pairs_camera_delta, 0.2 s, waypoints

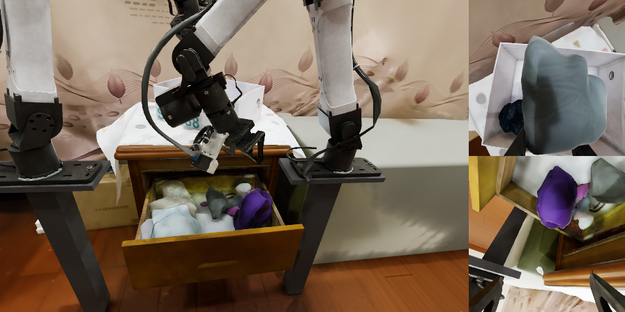R 24 -3 538, 41 69 60, -67 -22 71, 91. L -104 -320 664, 13 49 86, 94 20 -26, 42. Camera 523, 6 -87 -49

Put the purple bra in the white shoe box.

R: position x=-12 y=+36 z=+10 rotation rx=-1.0 ry=+0.5 rz=-8.2 grip=+1 | L: position x=+14 y=-3 z=+41 rotation rx=-0.7 ry=+2.0 rz=+1.2 grip=-6
